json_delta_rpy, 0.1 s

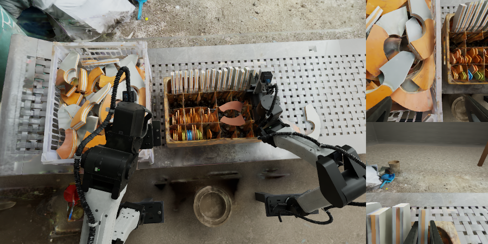R 494 -165 161, 99 -2 -17, -1 -100 2, 15. L 276 254 311, 48 1 -87, 0 -100 -1, 94. Camera 139 141 914, 24 -3 -97, -5 -100 2

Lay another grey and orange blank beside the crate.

{"right": {"grip": 0.15}}
